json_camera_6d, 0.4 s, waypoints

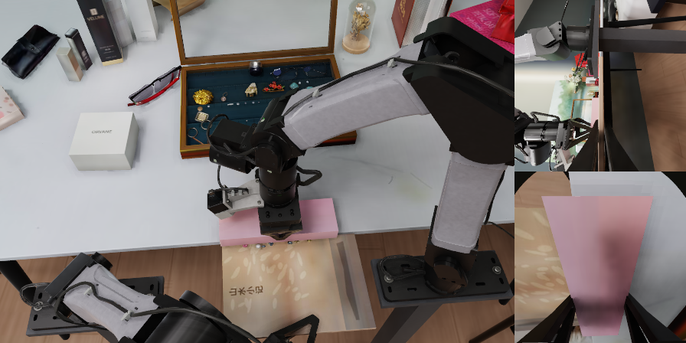R 35 83 786, 3 56 83, -8 -83 56, 65. L 87 244 704, 66 -61 44, 3 61 79, 7. Camera 719, -3 -57 -82
{"right": {"position": [0.035, 0.083, 0.786], "rotation": [-0.996, 0.083, -0.018, -0.079, -0.827, 0.556], "gripper": 0.065}, "left": {"position": [0.087, 0.244, 0.704], "rotation": [0.749, 0.512, -0.420, 0.030, 0.608, 0.793], "gripper": 0.007}}

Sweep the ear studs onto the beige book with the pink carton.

{"right": {"position": [0.045, 0.098, 0.765], "rotation": [-0.997, 0.083, -0.007, -0.071, -0.797, 0.599], "gripper": 0.064}, "left": {"position": [0.087, 0.244, 0.704], "rotation": [0.749, 0.511, -0.421, 0.031, 0.608, 0.793], "gripper": 0.000}}
